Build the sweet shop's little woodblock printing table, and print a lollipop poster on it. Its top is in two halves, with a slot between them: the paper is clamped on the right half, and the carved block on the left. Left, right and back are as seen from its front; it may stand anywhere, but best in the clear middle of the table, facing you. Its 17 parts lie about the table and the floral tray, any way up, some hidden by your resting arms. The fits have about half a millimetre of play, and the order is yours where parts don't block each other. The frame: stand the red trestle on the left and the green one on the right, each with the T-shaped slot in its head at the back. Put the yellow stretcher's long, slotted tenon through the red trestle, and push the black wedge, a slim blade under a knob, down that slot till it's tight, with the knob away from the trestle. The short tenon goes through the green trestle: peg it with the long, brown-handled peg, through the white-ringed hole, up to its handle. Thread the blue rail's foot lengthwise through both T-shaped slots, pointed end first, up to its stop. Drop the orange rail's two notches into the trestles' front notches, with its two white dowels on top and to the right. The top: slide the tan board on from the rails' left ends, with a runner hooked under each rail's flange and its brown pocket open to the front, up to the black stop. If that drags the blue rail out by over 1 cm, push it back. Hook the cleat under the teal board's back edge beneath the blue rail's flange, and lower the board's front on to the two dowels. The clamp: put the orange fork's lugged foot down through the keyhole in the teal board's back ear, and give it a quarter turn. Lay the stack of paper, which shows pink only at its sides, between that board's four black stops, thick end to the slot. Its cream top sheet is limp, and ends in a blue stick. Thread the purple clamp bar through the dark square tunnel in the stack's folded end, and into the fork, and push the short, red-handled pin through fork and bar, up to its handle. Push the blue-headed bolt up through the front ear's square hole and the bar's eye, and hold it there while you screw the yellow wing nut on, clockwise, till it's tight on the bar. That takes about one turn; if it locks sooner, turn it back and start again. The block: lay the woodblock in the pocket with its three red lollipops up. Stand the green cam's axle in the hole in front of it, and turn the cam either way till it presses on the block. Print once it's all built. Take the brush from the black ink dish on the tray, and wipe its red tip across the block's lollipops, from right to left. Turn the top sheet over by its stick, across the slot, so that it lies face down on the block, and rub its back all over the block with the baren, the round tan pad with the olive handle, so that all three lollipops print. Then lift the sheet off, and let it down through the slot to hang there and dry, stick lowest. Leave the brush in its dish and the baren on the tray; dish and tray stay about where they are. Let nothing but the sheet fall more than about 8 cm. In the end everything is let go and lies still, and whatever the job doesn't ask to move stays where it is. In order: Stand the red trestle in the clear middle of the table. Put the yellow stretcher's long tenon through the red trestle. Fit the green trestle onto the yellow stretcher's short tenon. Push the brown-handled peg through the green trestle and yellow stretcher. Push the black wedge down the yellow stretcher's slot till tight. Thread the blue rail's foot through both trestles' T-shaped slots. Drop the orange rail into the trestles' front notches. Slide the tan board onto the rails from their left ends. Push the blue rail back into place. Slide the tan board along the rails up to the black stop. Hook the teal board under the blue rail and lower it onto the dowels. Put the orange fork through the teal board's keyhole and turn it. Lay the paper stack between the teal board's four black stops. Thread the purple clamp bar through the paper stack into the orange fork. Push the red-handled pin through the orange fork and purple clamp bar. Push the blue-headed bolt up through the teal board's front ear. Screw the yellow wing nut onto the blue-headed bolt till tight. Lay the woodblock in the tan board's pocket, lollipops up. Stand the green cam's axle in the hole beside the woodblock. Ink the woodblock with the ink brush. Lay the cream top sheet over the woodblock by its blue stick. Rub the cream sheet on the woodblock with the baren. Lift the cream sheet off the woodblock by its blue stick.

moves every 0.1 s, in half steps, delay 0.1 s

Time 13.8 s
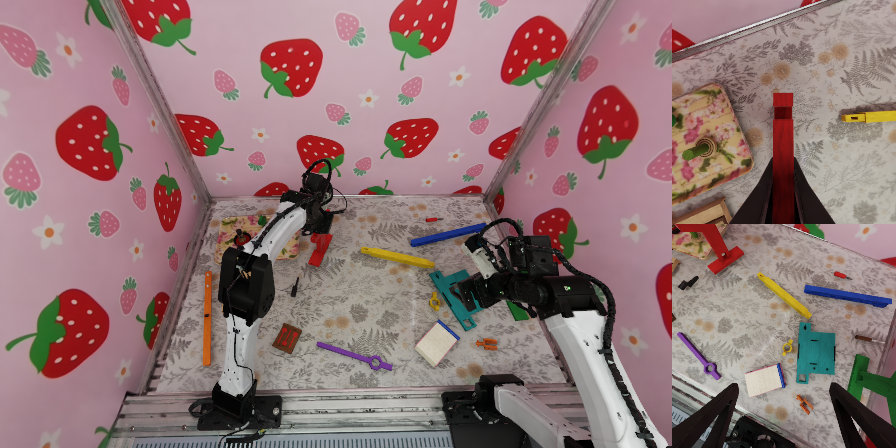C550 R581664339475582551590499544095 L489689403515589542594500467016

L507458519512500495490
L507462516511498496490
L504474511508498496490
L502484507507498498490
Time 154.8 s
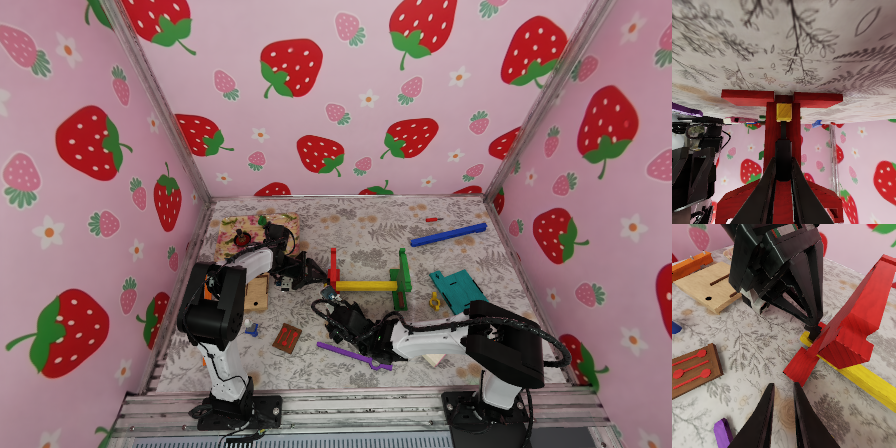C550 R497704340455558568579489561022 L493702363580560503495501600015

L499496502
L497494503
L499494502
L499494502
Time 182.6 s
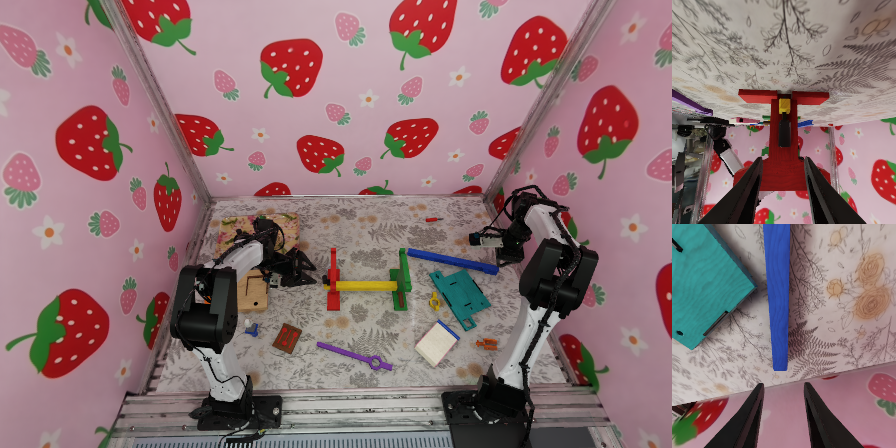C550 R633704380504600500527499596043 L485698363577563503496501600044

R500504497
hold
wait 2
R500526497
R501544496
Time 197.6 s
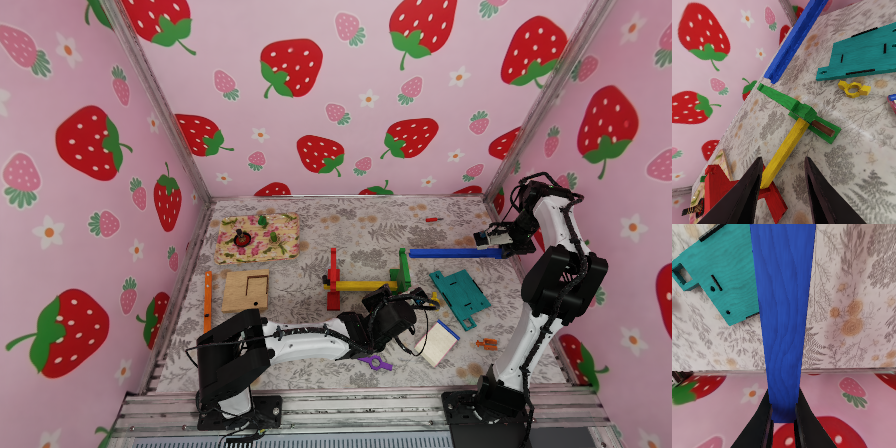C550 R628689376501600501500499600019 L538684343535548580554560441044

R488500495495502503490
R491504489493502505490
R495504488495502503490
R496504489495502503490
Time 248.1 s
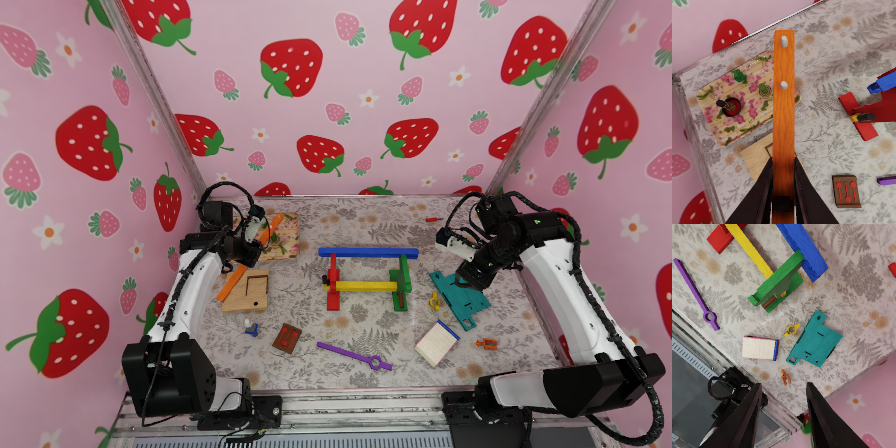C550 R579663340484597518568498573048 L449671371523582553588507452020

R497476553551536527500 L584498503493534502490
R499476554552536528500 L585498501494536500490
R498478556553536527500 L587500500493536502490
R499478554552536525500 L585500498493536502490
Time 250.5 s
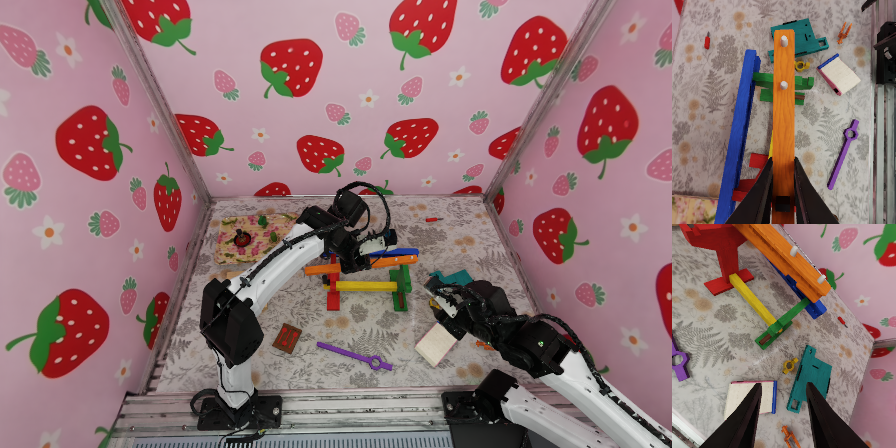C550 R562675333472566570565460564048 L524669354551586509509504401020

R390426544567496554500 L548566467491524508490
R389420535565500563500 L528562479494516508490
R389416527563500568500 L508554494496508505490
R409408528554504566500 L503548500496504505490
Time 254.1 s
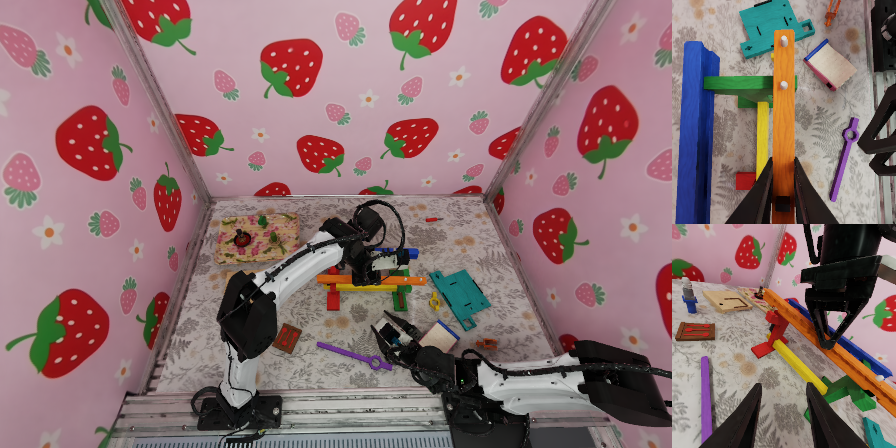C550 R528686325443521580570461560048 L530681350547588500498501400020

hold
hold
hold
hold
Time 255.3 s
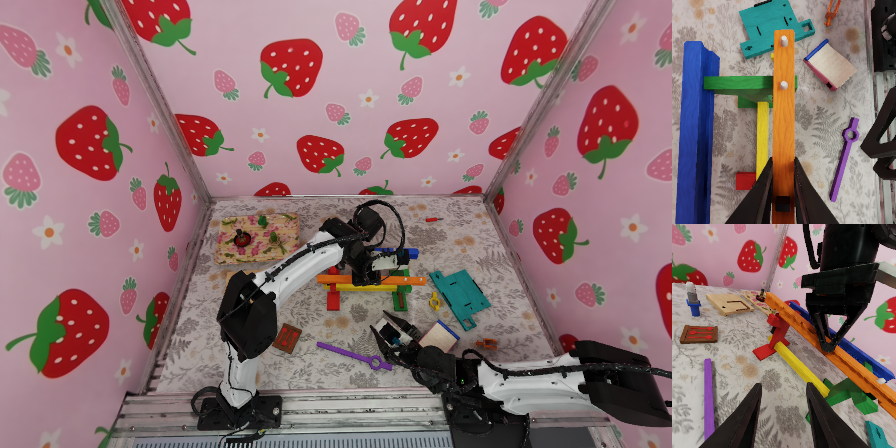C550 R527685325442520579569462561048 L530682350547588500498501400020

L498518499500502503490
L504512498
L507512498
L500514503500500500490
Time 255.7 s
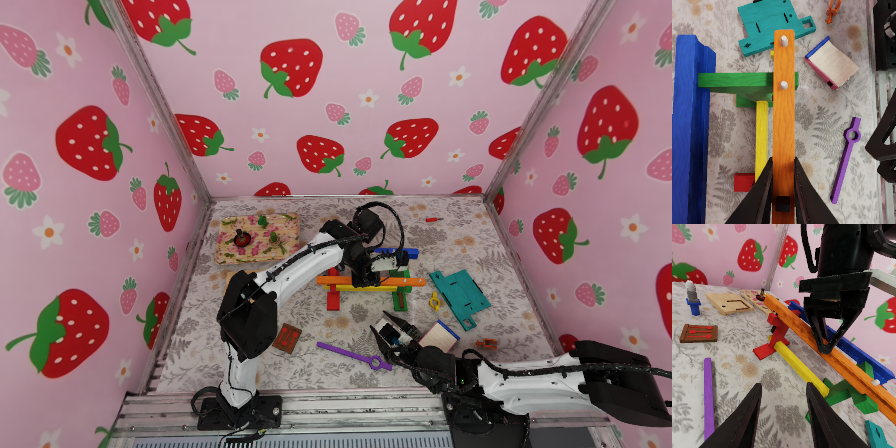C550 R528686325442521579569461561048 L530683350547588500499501400020

L496516505501500496490
L493518505
L494516500500500494490
L497506497
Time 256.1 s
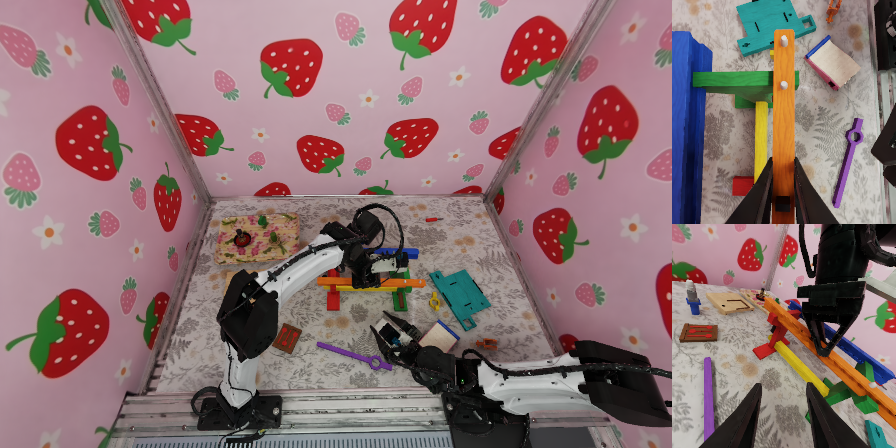C550 R528686325442521579569461561048 L530684350548588499498500400020

L500506497
L500504497
L500504497
L498504499
L498504499
L498504499
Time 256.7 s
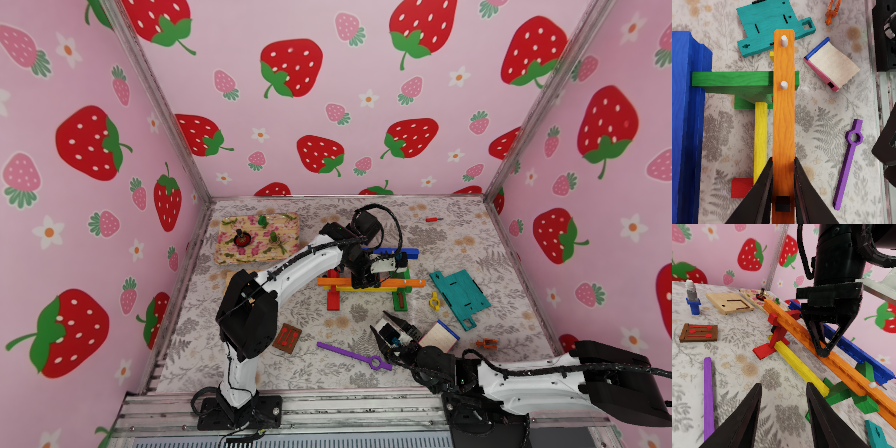C550 R528686325442521579569461561048 L530685350549587499498500400020

L498504499
hold
hold
hold
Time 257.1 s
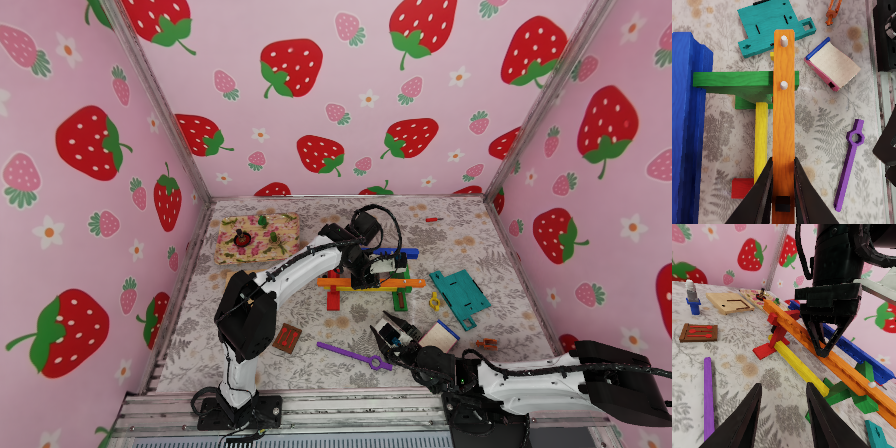C550 R528686325442521579569461561048 L530685350550587500498501400020

hold
L498502499500500500530
L498502499500500500530
L498502499500502500524
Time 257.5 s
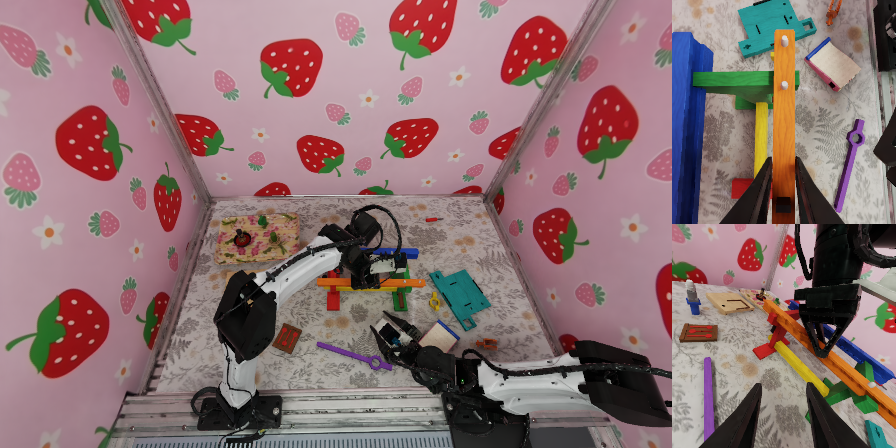C550 R528686325442521579569461561048 L530686350549587500499500400048

L502494501
L503492503
L502492501
L502492501
L503492503
L504492501
L503494500
hold
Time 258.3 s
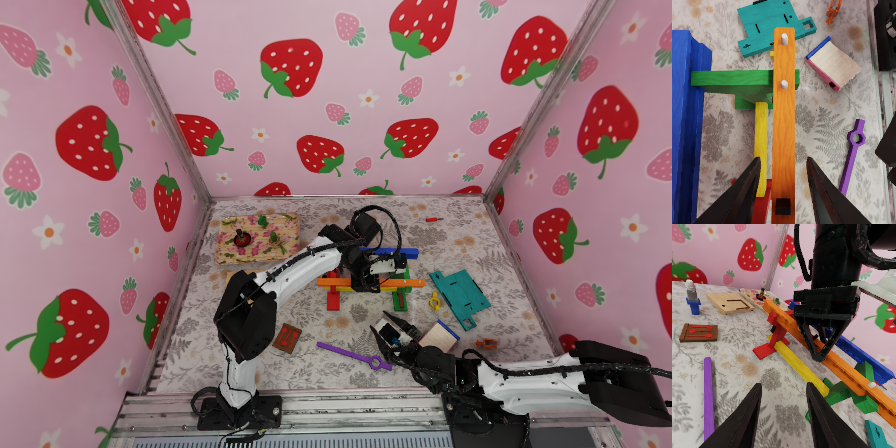C550 R528686325442521579569461561048 L530685350550587500498502400048

hold
hold
L484476500
L467452501
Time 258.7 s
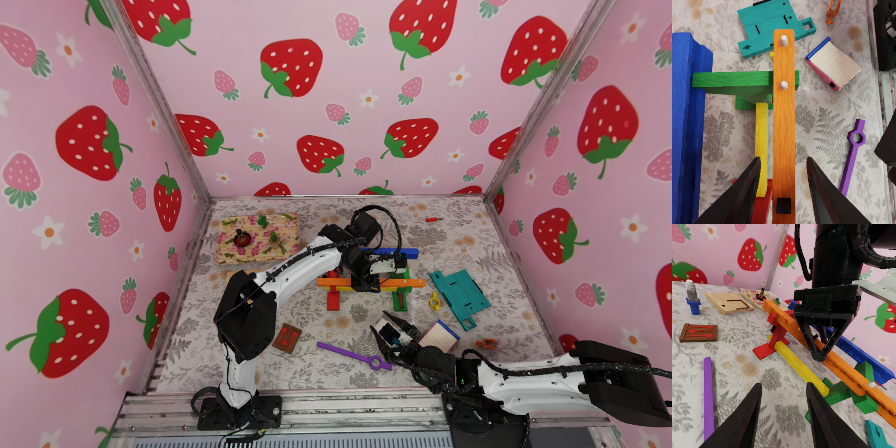C550 R528686325442521579569461561048 L530685350550587500497501400048

L451424508501490498540
L436406517503480497540
L419398521503466497521
L413400523504458495500
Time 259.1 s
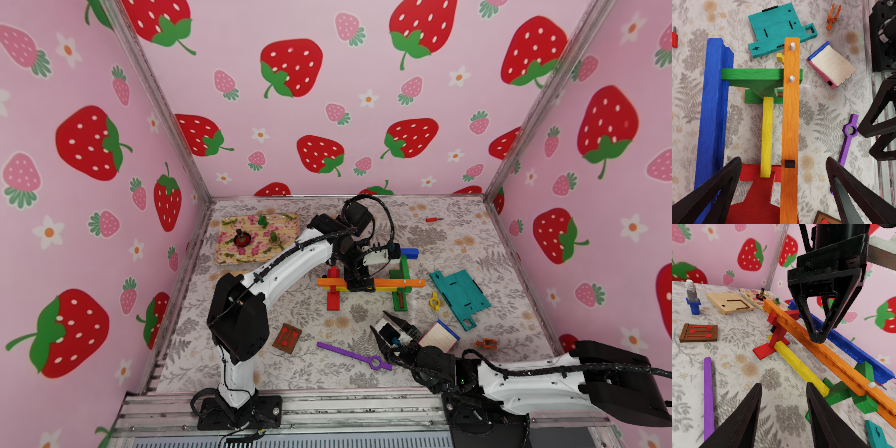C550 R528686325442521579569461561048 L523673353551586504504503400088

L408424522500452497500
L405446522497448500500
L428470518497458503500
L426486516495456506500
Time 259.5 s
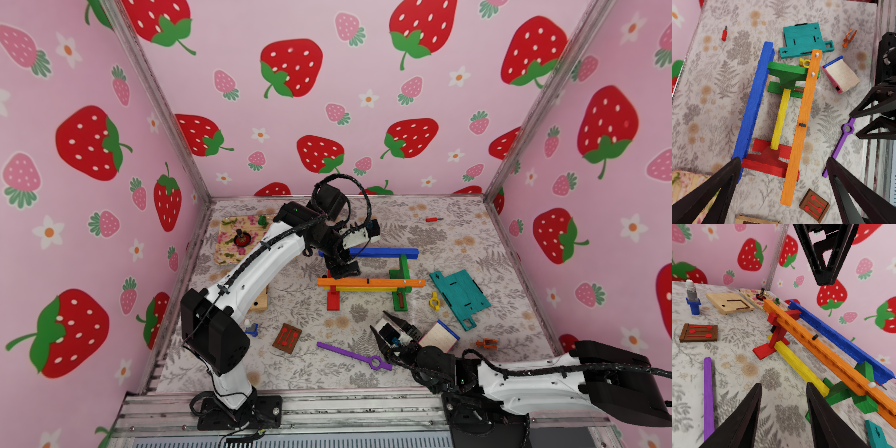C550 R528686325442521579569461561048 L510661357552584517525504403089

L418496517493452505500
L432502513493462505500
L425508515495458506500
L422512515495454506500
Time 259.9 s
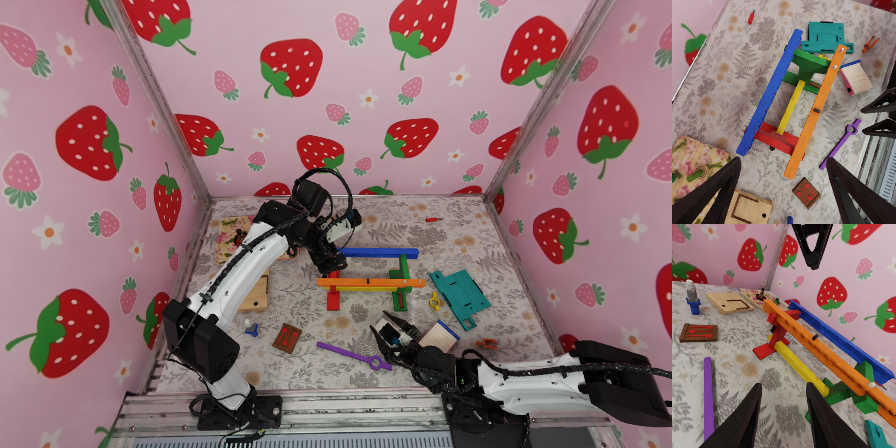C550 R528686325442521579569461561048 L501659359548584524542502409089

L406526518492448506500
L400528523493442505500
L429520519499458504500
L435526518499460504500
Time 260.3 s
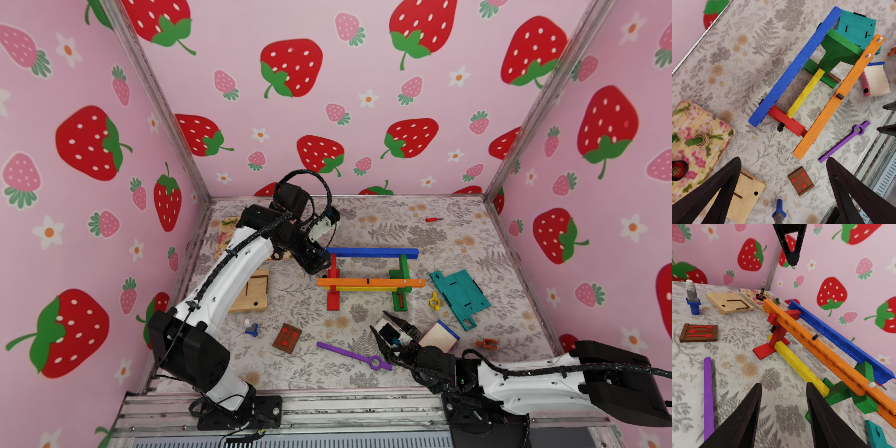C550 R528686325442521579569461561048 L487663360539587528562498421089

L431532520499458504500
L438530518499462504500
L431534517499458504500
L432538516500458506500
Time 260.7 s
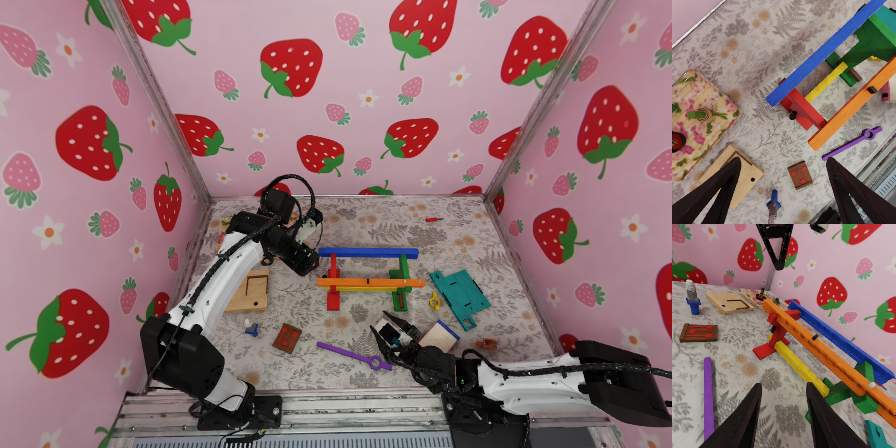C550 R528686325442521579569461561048 L479668361534589531573496432089

L436536514500462506500
L432540513500460506500
L430544512500458506500
L433542509500460506500
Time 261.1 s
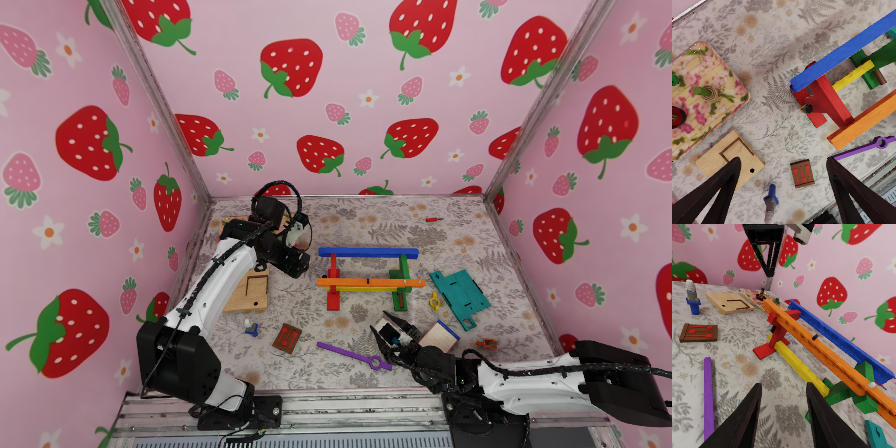C550 R528686325442521579569461561048 L470675361526591533584495446089

L431546507500458506500
L431548507500458506500
L434546504500460506500
L432548503502458507500
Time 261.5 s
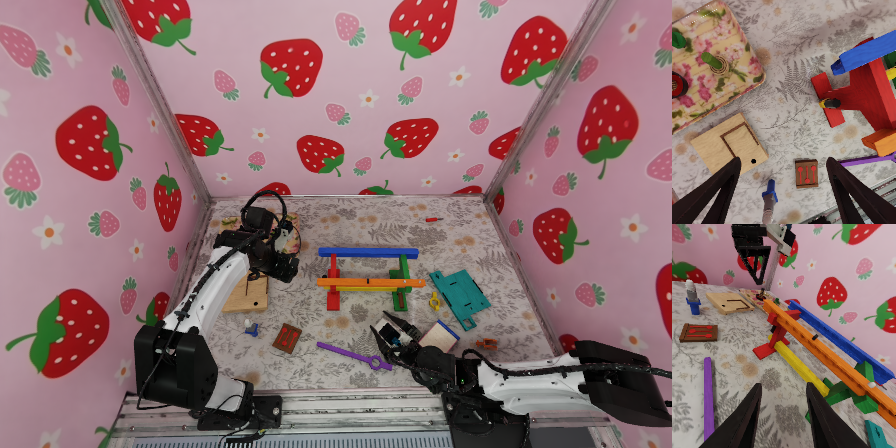C550 R528686325442521579569461561048 L461683360519593533592495462089

L430552499502458507500
L434548497502460507500
L432548497502460507500
L436544498504460508500
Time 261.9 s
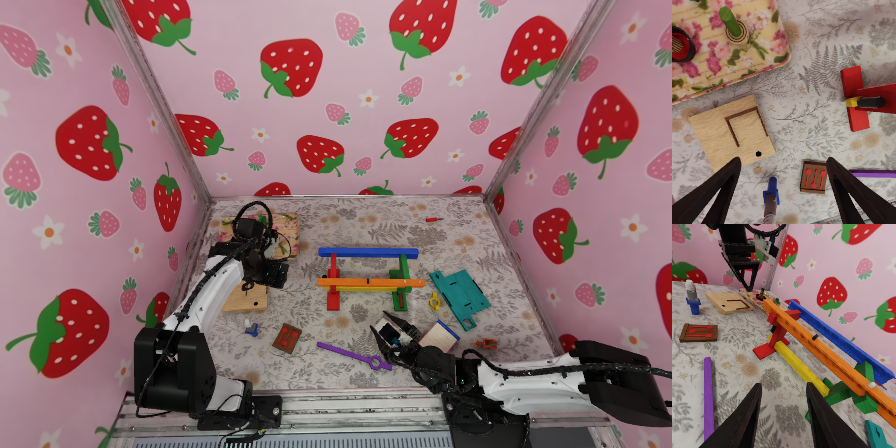C550 R528686325442521579569461561048 L452691358512594533597495478089

L439544495504462508500
L452530498505470507500
L457524501505474507500
L460520501505474507500
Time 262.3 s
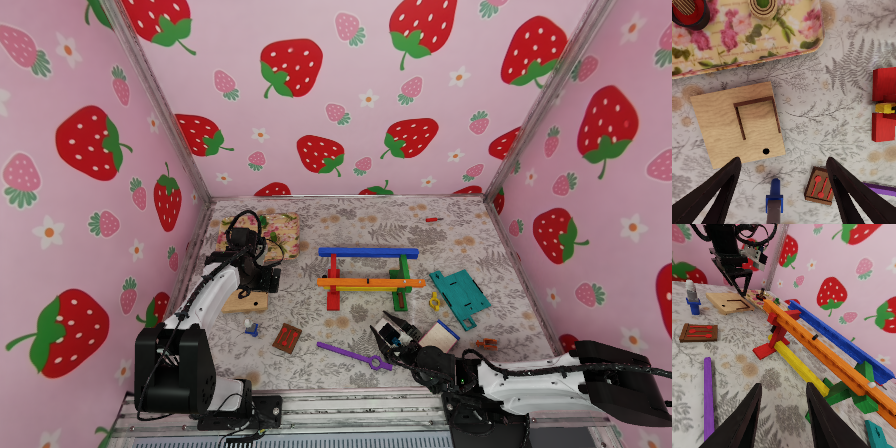C550 R528686325442521579569461561048 L446697357507594533599496491089

L461522496505476507500
L463520495503478505500
L465518494503480505500
L469514497505482507500
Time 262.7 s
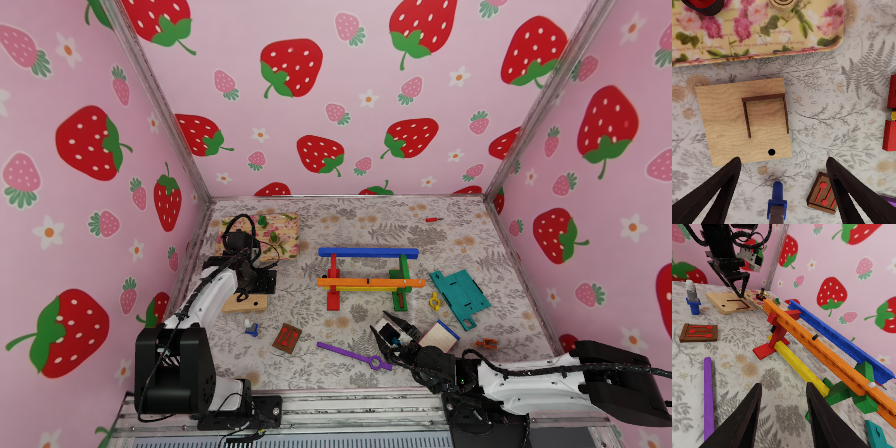C550 R528686325442521579569461561048 L443700356504594533600496498089

L470516495502482507500
L470516495502482507500
L470514495502482507500
L475514495502486507500
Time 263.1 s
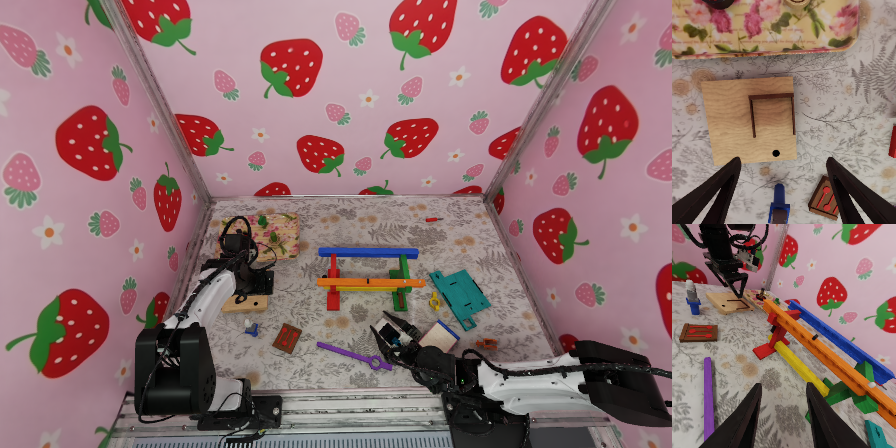C550 R528686325442521579569461561048 L441701356503594533600496503089

L480510496502488507500
L481508497502490507500
L483506496502490507500
L483508496502492507500
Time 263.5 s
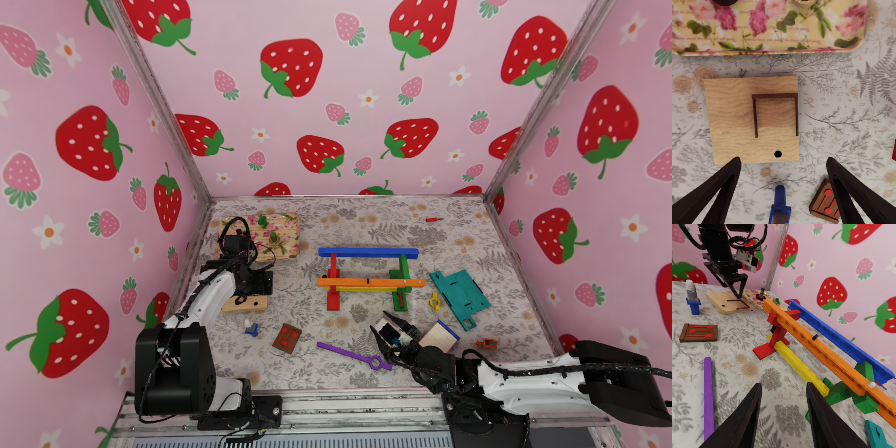C550 R528686325442521579569461561048 L440702356501594534600497505089

L485506496500492506500
L490500499502496504500
L494498500
hold
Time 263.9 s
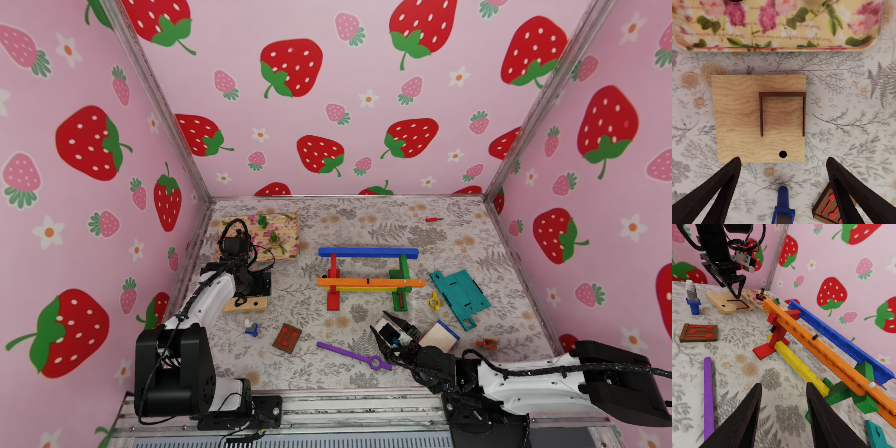C550 R528686325442521579569461561048 L438702355498594534600499508089

hold
hold
hold
L502522507
L501538514498500499500
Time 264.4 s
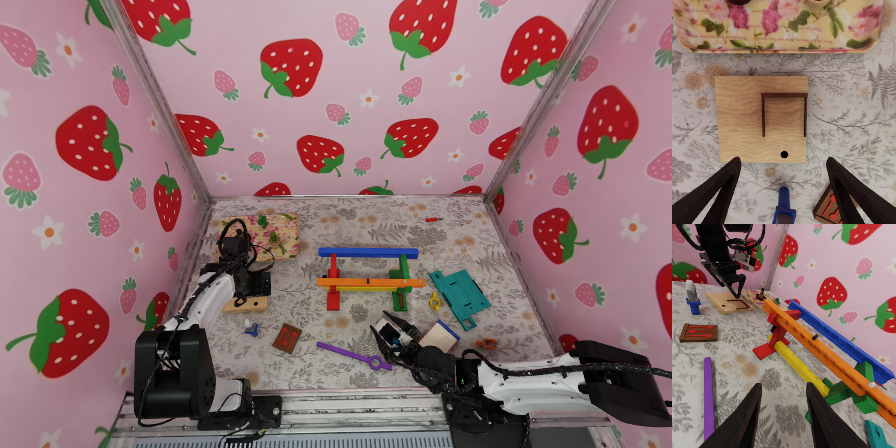C550 R528686325442521579569461561048 L438702355498594535600500508089

L501548517
L502550520
L502542520500500497500
L502532520
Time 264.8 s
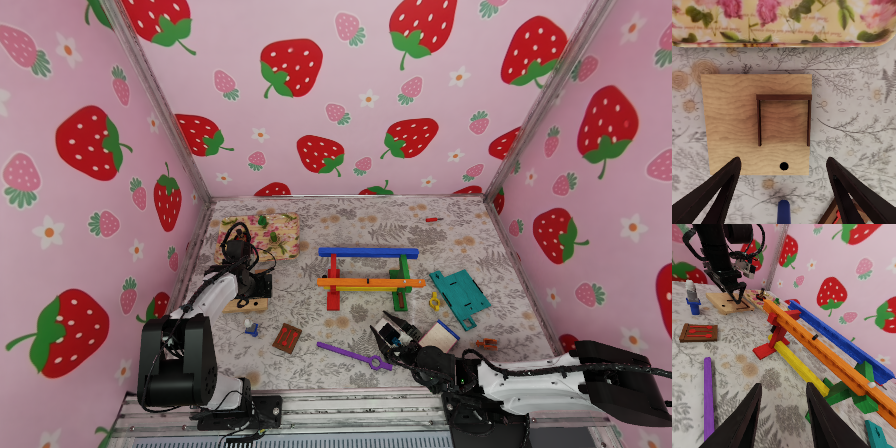C550 R528686325442521579569461561048 L438709357498594534600500508089

L501528517
L502524513
L502524510
L504526508
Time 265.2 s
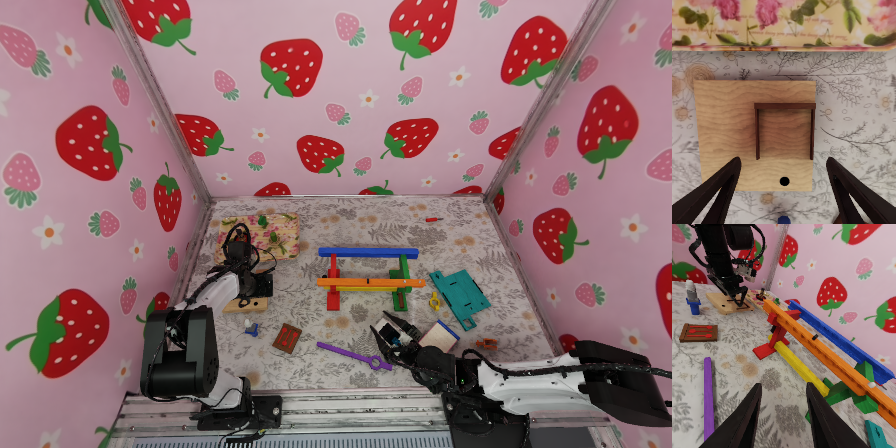C550 R528686325442521579569461561048 L438711359497593535600500509089

L505528507
L505528504
L506524502
L506518502
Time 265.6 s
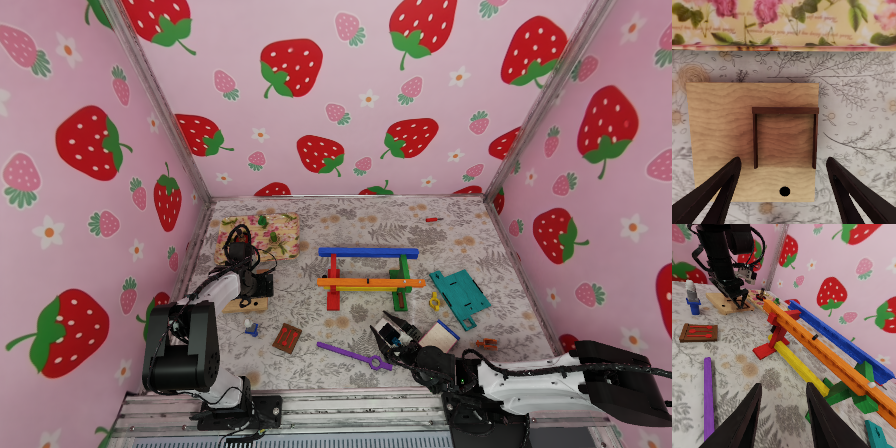C550 R528686325442521579569461561048 L438714360497593535600500509089

L504514501
L506514500495502496500
L504514498495502496500
L504512498
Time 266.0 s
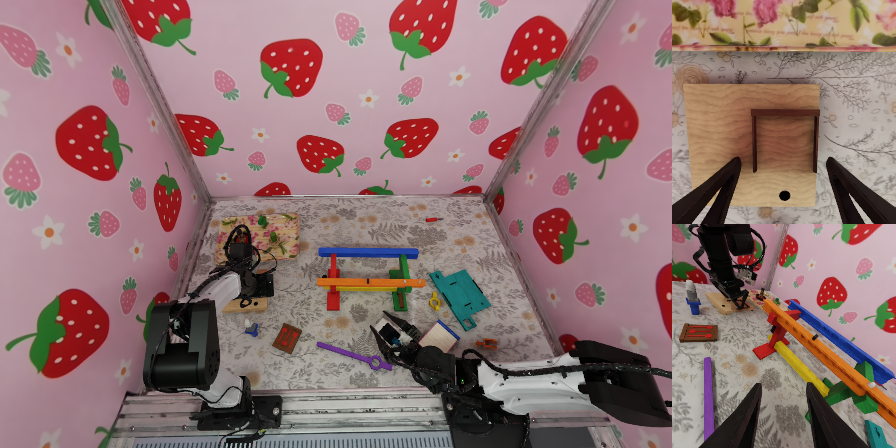C550 R528686325442521579569461561048 L438715360497594535600499509089

L503504500
hold
hold
hold
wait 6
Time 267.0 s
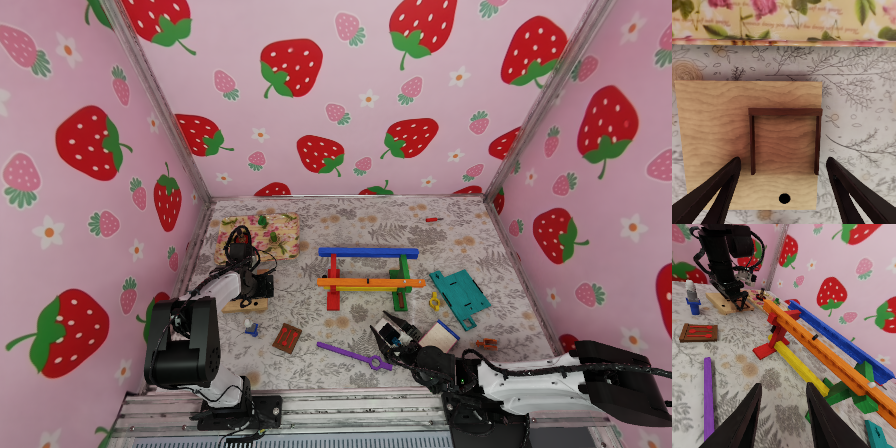C550 R528686325442521579569461561048 L438715360498594534600499509089

hold
L503502500500502500460
L503500500500500500460
L503502500499500502460
L501498496497498500460
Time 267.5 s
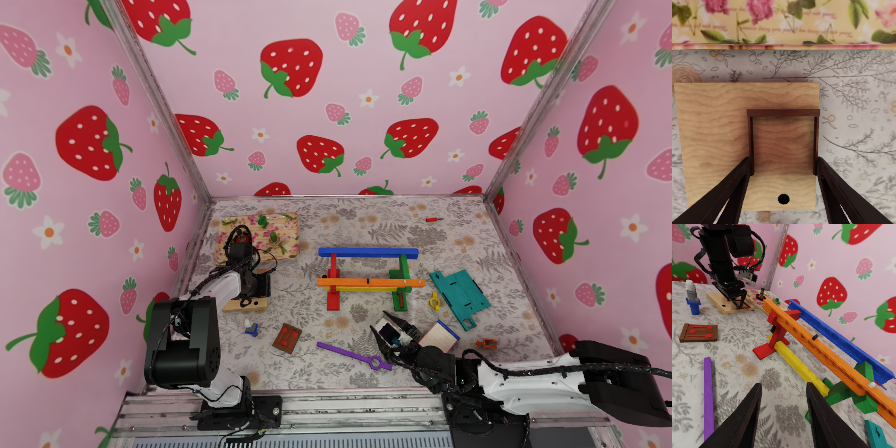C550 R528686325442521579569461561048 L438715361499594535600498508067

L501498496497498500460
L501498496497498500460
L501482496
L501466496
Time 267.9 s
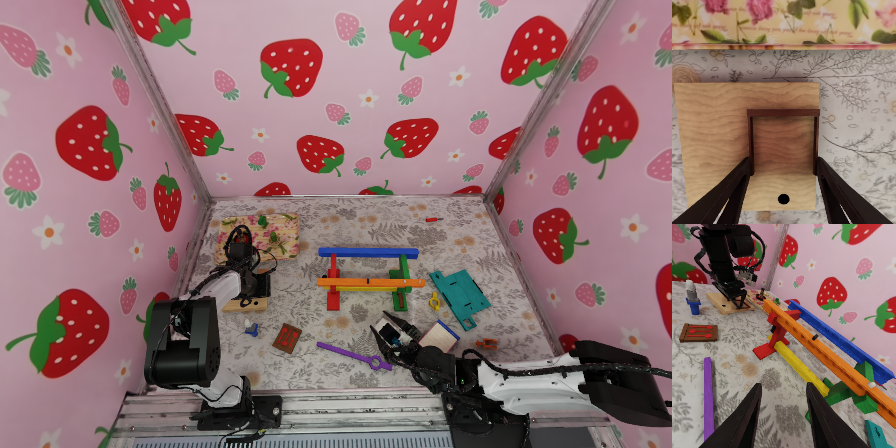C550 R528686325442521579569461561048 L438715361499594535600498507067

L500452497
L497442500
L495448503506498505490
L494456508510496506490
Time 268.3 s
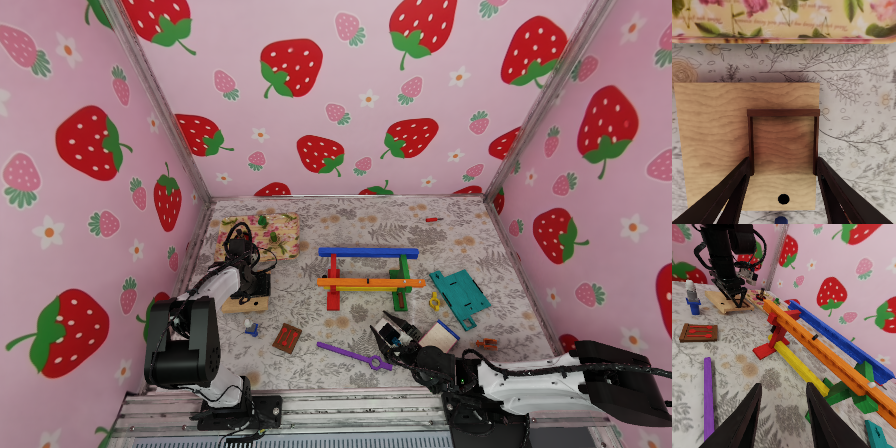C550 R528686325442521579569461561048 L439712359502595530600496507067

L494464508510496506490
L492468509510496506490
L491470511510496506490
L490468512510496506490
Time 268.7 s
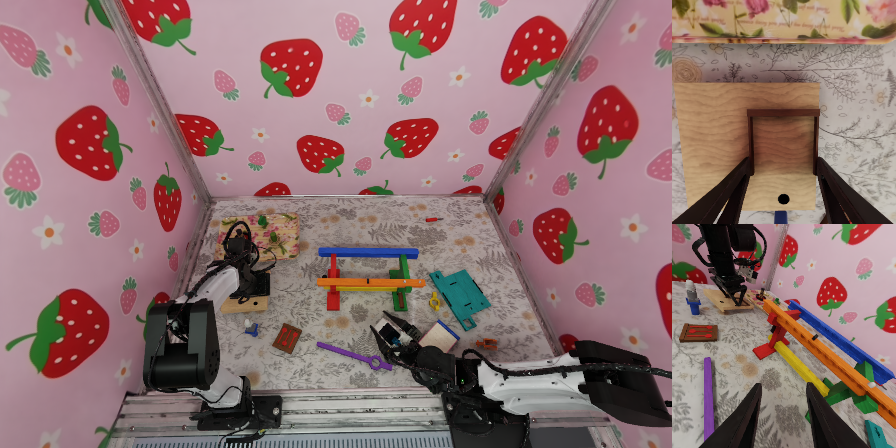C550 R528686325442521579569461561048 L439711359502595530600496507067

L491472514510498506490
L493480512508498506490
L494490508505498504490
L495498503
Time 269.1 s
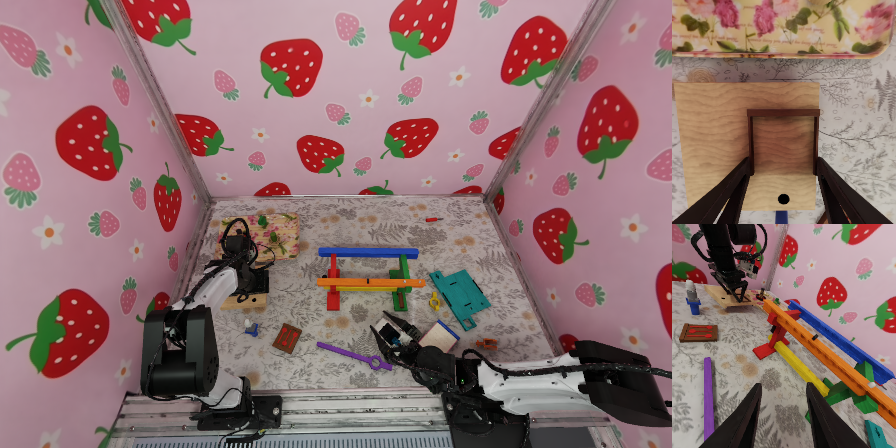C550 R528686325442521579569461561048 L438707360499594533600497509067

hold
hold
hold
L522460508502502501490
L544420513504504501490
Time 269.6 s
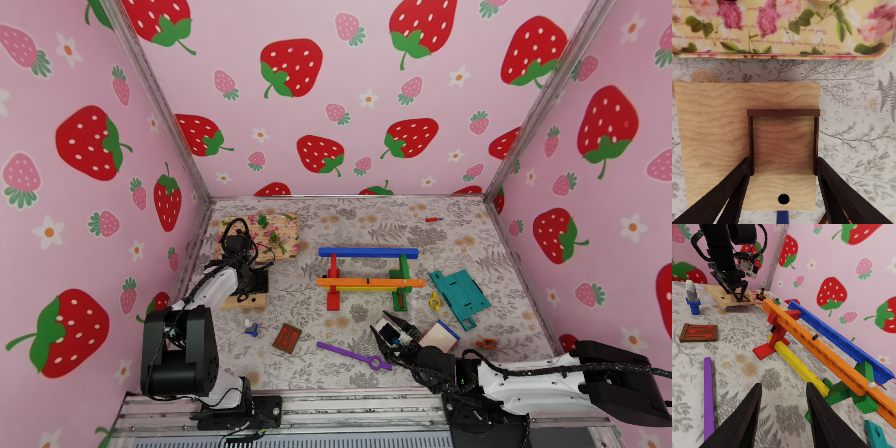C550 R528686325442521579569461561048 L438707360499594533600498509067

L569392514504508501490
L580388504502508501490
L580422486492504501490
L572456474485502503490
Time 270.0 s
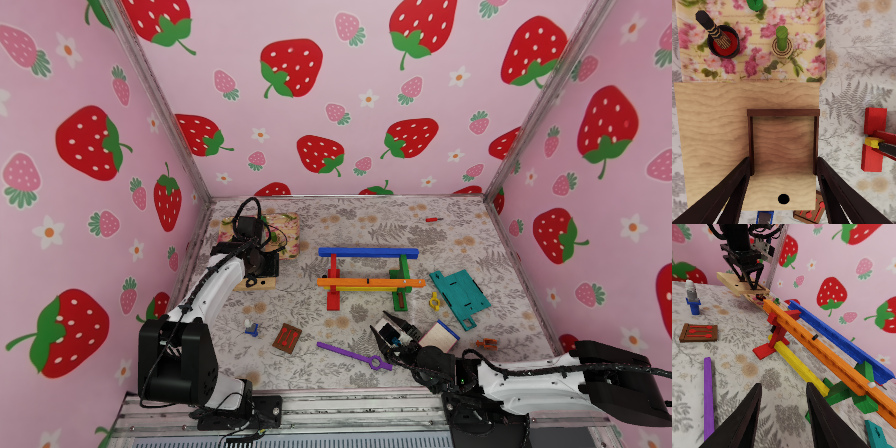C550 R528686325442521579569461561048 L452686366501591542600498501067

L567478470481500505490
L564490473481500505490
L562496479483500504490
L554502480486500504490
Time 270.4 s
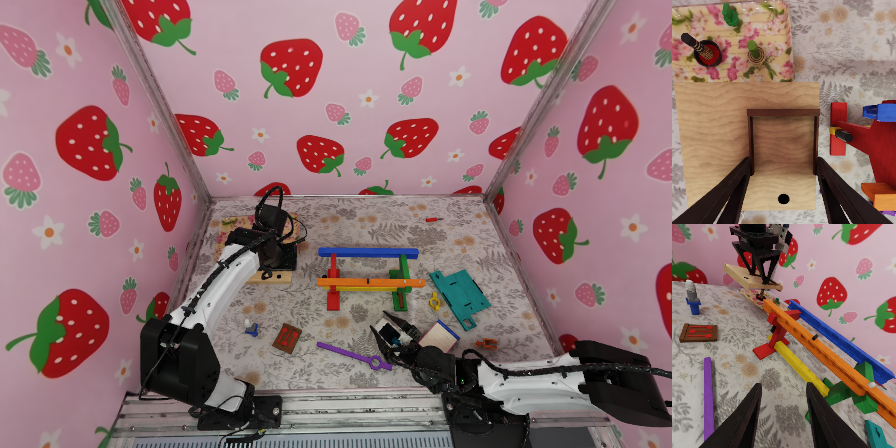C550 R528686325442521579569461561048 L465679364503592539600497498067

L543504484488498505490
L526508488489498504490
L521512491491496505490
L518516491491496505490
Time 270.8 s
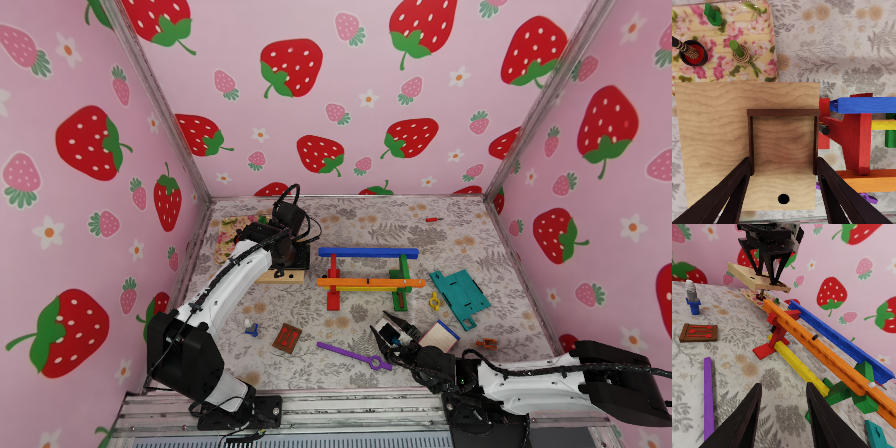C550 R528686325442521579569461561048 L471676363504592538600497497067

L521516491491498505490
L518516494491500505490
L515516494493500505490
L514516496493500505490
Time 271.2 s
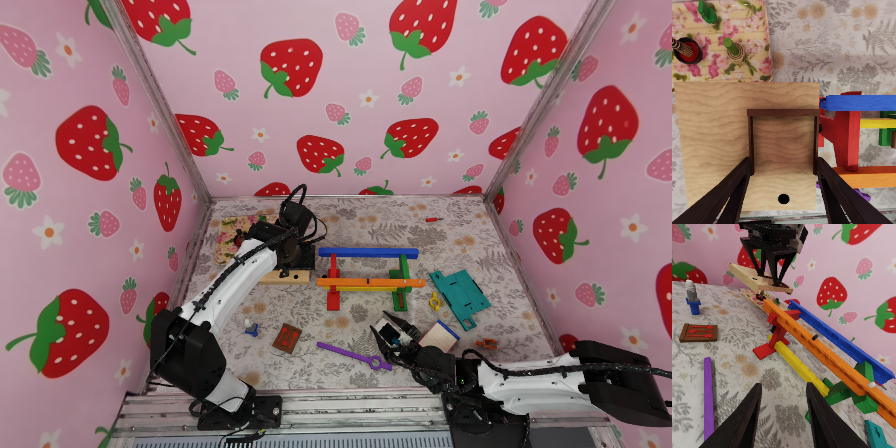C550 R528686325442521579569461561048 L475676362504593538600497497067

L515516494493500505490
L514514496493500505490
L508516496492498506490
L503518497492498506490
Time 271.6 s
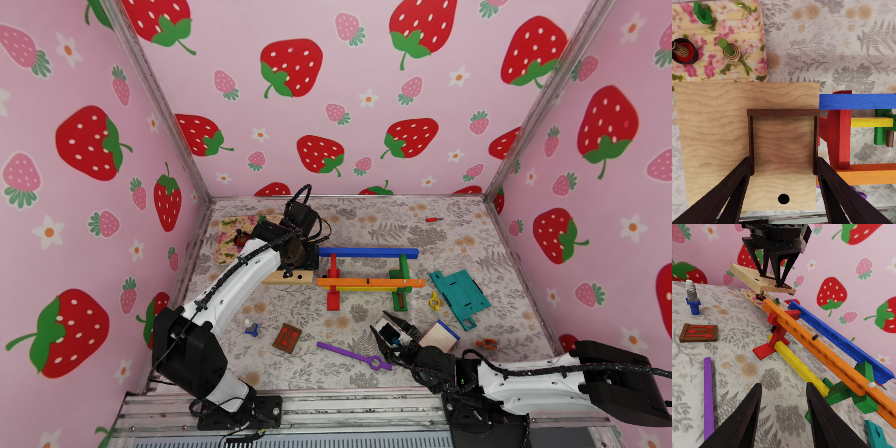C550 R528686325442521579569461561048 L477675362505592538600496497067

L498520499492498506490
L497520497492500506490
L497520497492500506490
L498520499492500506490
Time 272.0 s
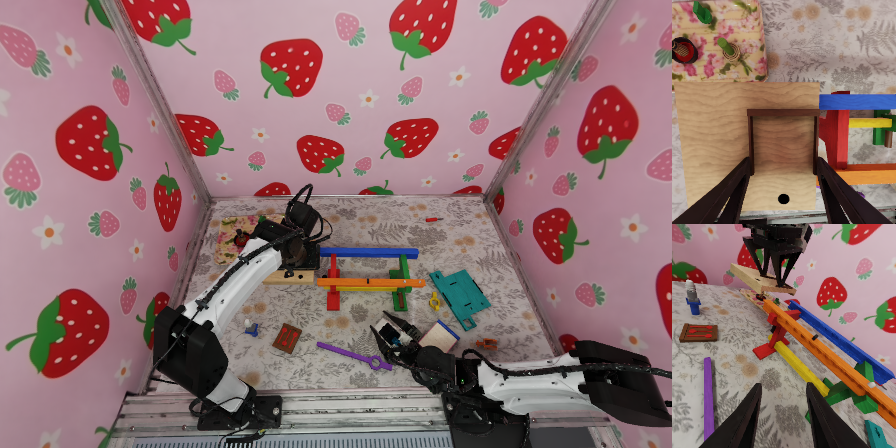C550 R528686325442521579569461561048 L477675362504593537600496497067

L498518499493500505490
L500510497
hold
hold
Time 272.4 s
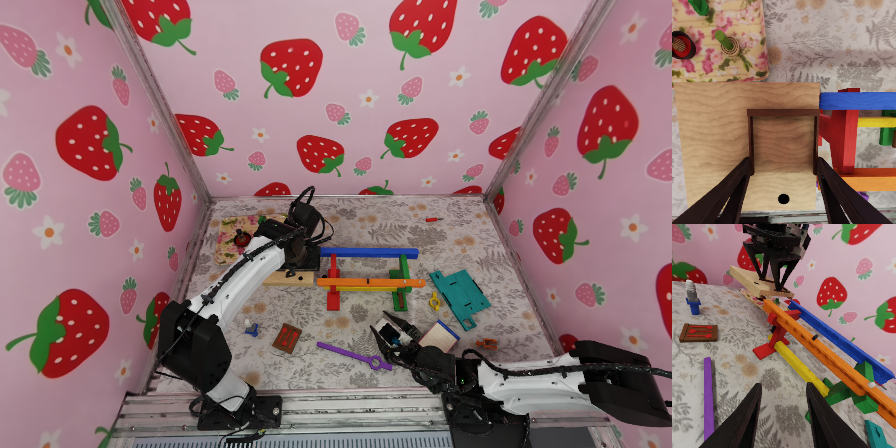C550 R528686325442521579569461561048 L477678362502594534600499497067

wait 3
L503500500
L508500499
L511502499
L513502500
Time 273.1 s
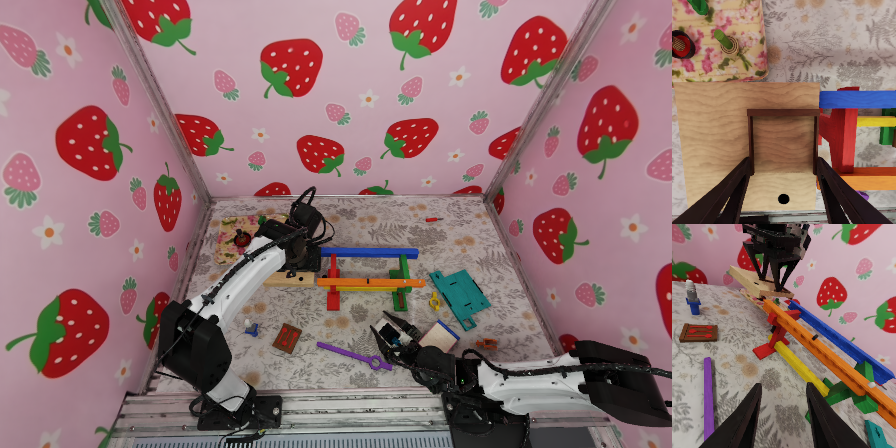C550 R528686325442521579569461561048 L478678361502594534600499497067

L509504502
L505504504
L500502503
hold
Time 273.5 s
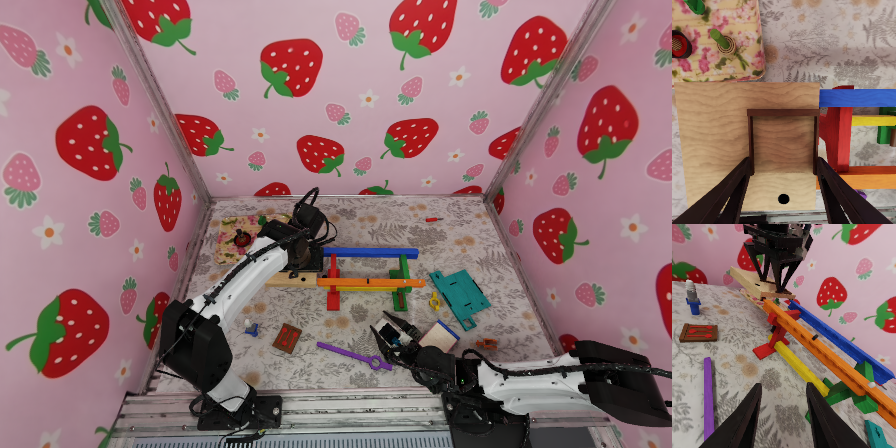C550 R528686325442521579569461561048 L479678361502594534600498497067

hold
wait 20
L502502501498500499490
hold
hold
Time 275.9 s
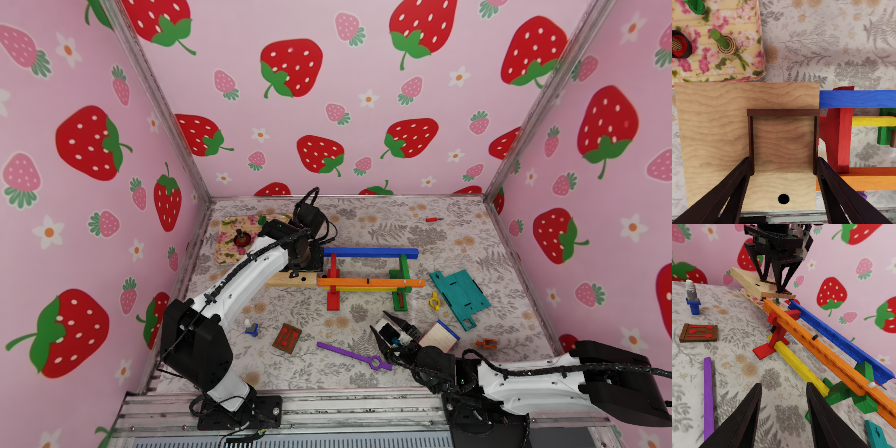C550 R528686325442521579569461561048 L479678361502594534600499497067

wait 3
L501504498
L501506498
L501504498
L501504498
L501504498
L501504498
L501504498
L501504498
L501504498
L498504499
L498504499
L498504499
L500504497
